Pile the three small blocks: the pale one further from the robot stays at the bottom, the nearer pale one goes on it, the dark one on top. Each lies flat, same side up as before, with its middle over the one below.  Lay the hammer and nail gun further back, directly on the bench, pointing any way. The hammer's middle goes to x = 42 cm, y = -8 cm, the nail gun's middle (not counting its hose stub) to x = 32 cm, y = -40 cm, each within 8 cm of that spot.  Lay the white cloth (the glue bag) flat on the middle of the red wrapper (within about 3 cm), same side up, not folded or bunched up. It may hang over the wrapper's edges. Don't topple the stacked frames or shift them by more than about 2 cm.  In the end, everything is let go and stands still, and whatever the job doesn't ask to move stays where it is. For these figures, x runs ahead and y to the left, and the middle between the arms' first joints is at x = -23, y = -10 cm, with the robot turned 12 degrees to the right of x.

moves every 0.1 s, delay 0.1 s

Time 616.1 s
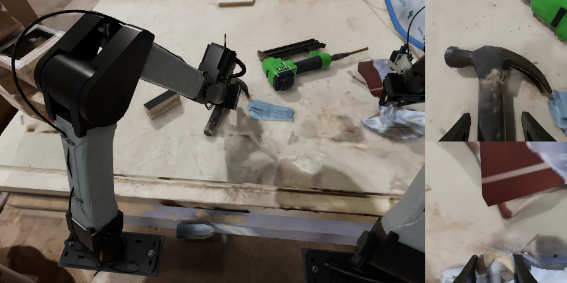C555 R619634371503598518600498493040 L506634386525573564593500464057

R494519488495500502525 L498498516504496499460
R494519488495500502525 L497496511503497499460
R494519488494500502521 L497495508502498499464
R494516487494499503500 L498495508502498499471
R494512489495500502500 L498495508502498499471
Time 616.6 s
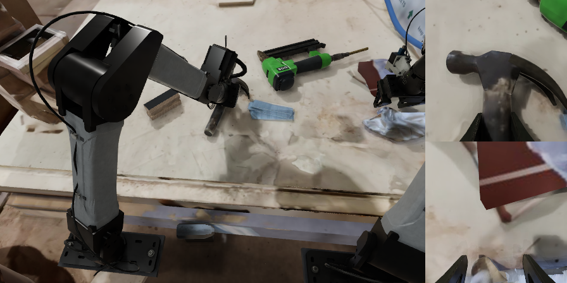C555 R619635371503598518600498493064 L506635388523572566594501466030

R494511489496500502500 L498495507502498499471
R494495489496500502500 L499481511504498498490
R494480489496500503500 L500467514505497497490
R497460497498501502500 L498447520507496496490
R502443510504502500500 L496429527509494495490
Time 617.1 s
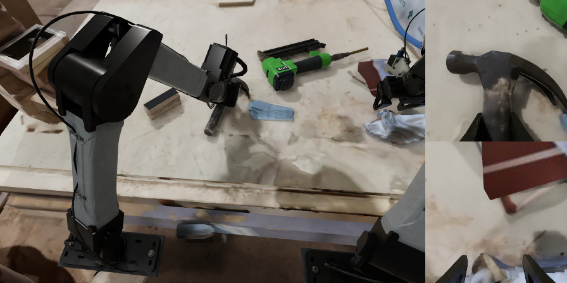C555 R617633367500599511600501493064 L506634388522574564594502466030

R504454513506501498500 L497430527511494494490
R501474506504501499500 L500433526514495493490
R501487512505503500500 L496431530513493493490
R505487525508505499500 L489429536511490494490
R504489523507504499500 L489432534512491494490
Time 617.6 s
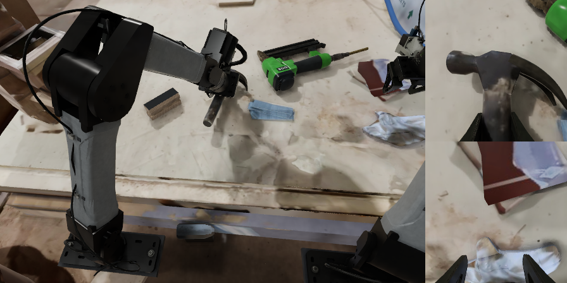C555 R620621373503598518600498491064 L504628392519575563595501470030

R504497525507505501500 L487430539513489494490
R501502515504504502500 L491444527510492496490
R503506522506505502500 L487448534510489496490
R504509528507505502500 L481453541509487496490
R505512536509506502500 L475458548508484497490
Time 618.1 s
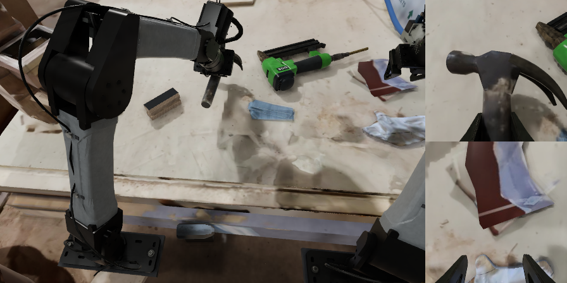C555 R624620385509595529599496484064 L500616402513573567598500480030

R501511523505504503500 L478466538508487497490
R498515514502503503500 L479473537508486498490
R498517511502501503500 L479477539507486498490
R499521512 L476478547508484498490
R497517506 L478475537508487498490
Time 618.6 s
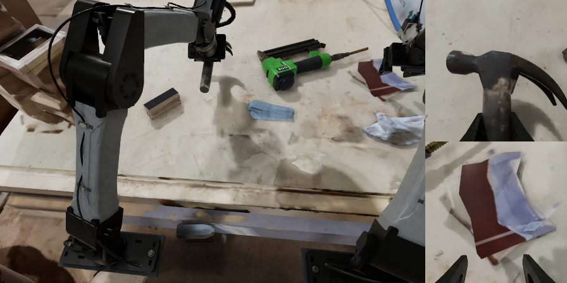C555 R626627393510594533598497479064 L493616416503574567600500495030

R496510503 L477479535509487499490
R496502502 L478483536509487499490
R496500502 L478489542509487499490
R496500502 L480487531508489499490
R496500501 L479492529508489500490
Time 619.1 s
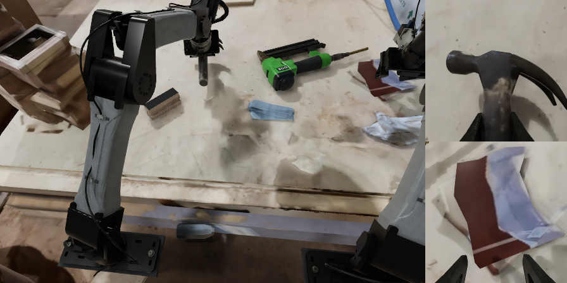C555 R626629393509594532598497479064 L487621426495574567600500507030

R496500501 L480493531509489500490
R496500501 L482493533509490499490
R496500501 L481497530509491500490
R496500501 L482497527509492500490
R496500501 L486489524509493500490
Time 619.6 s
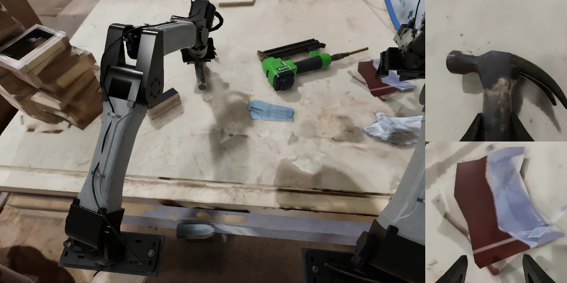C555 R626629393509594532598498479064 L481633433489574566599501515030

R496500501 L490485518508495500490
R497500501 L492490511506496500490
R498500501 L492494508504497500490
L492494507504497500490
L492497506503497500490
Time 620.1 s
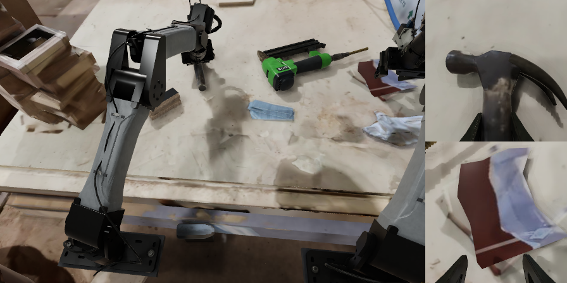C555 R625629393508594533598499480064 L480635436488572568599501517030

L492500505502497500490
L492503504502497500490
L492506504501497500490
L492509503
L492511502500498501490
L492511502
L492511502
L492511502
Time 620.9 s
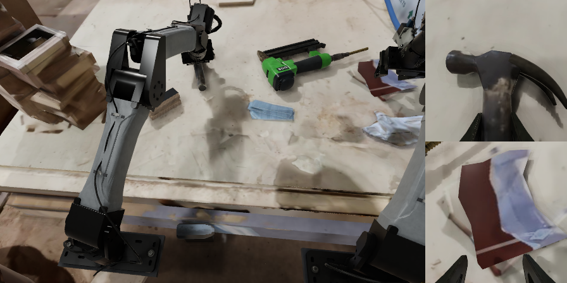C555 R625629394507594534598499480064 L480635436488572568599500517030

L492511502
L492511502
L492511502
L492511501
L493511499
L494511499
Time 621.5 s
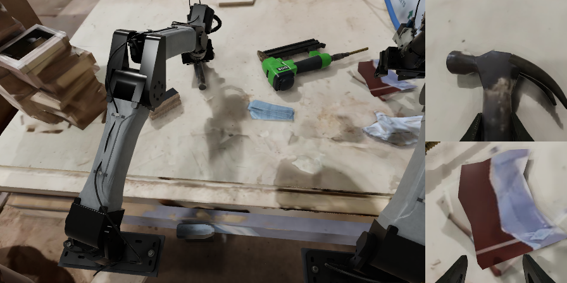C555 R625629394507594533598500480064 L480635437487571569598500518030

L494511498
L494510498
R500509502499500500460 L494510498498498500514
R500518505499500499460 L494510498
R500525506499500499474 L494510498498499500527
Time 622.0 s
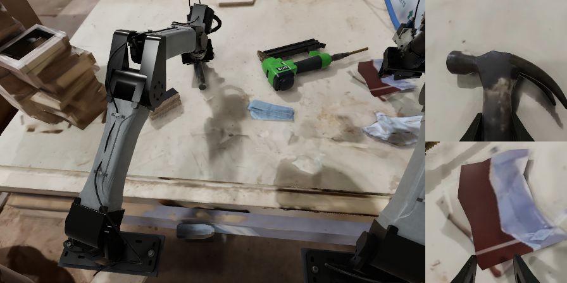C555 R625630394507594533598500480034 L479635438487571569598500518036

R500527507500501499492 L498504497498500501516
R501522505 L503492487498500501508
R500519501 L508480477
R500516499 L508476475
R498511496 L509464472
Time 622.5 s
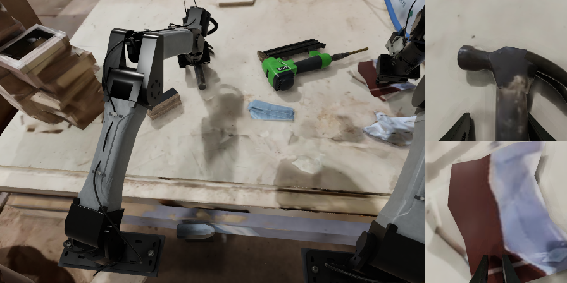C555 R625637397507594534598500480018 L476636436485572568598500521057

R495511491 L512453471
R492510487497500500500 L513441469
R492509486496500500500 L513441480504502499500
R490508483495500500500 L510435481504503498500
R489508482495500500500 L507435477502504498500
